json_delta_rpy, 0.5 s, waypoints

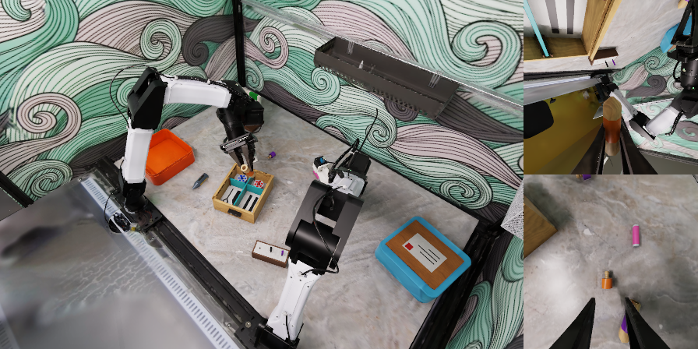R 429 -126 63, 24 49 -84, 91 -41 3, 40. L 267 47 192, -42 -81 -41, 72 -57 40, 20. Camera -96 -360 821, 46 44 -77, 69 -72 0

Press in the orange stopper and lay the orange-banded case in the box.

{"right": {"position": {"x": -2.8, "y": 4.2, "z": -5.3}, "rotation": {"roll": 2.2, "pitch": 1.3, "yaw": 1.0}, "grip": 0.44}, "left": {"position": {"x": -0.2, "y": 0.1, "z": 0.3}, "rotation": {"roll": 0.0, "pitch": 0.1, "yaw": 0.0}, "grip": 0.08}}
